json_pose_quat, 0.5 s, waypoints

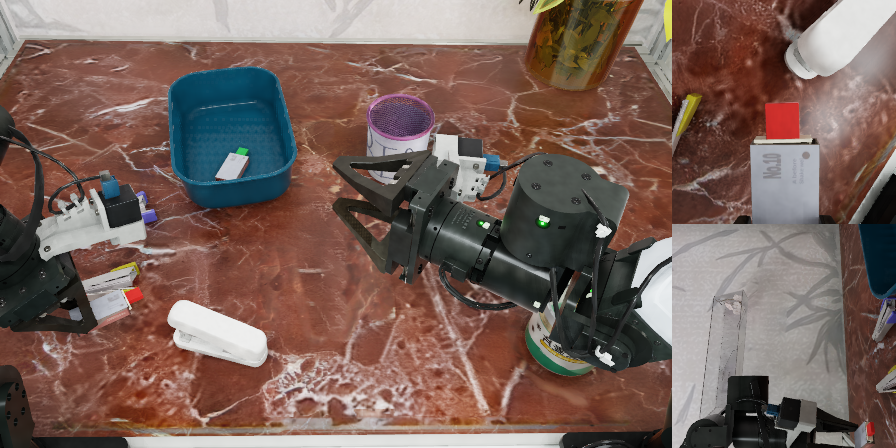R 196 1 198, 56 83 -2, -1 -2 -100, 50. L 135 260 89, 2 -33 -94, -84 -52 16, 30. Camera -164 24 571, 65 -2 -76, -1 -100 2
{"right": {"position": [0.196, 0.001, 0.198], "rotation": [0.668, -0.684, 0.209, -0.204], "gripper": 0.050}, "left": {"position": [0.135, 0.260, 0.089], "rotation": [0.141, 0.866, -0.471, 0.089], "gripper": 0.030}}

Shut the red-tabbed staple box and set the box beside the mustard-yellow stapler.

{"right": {"position": [0.198, 0.000, 0.200], "rotation": [0.671, -0.682, 0.207, -0.203]}, "left": {"position": [0.165, 0.301, 0.046], "rotation": [0.133, 0.728, -0.659, 0.135], "gripper": 0.028}}
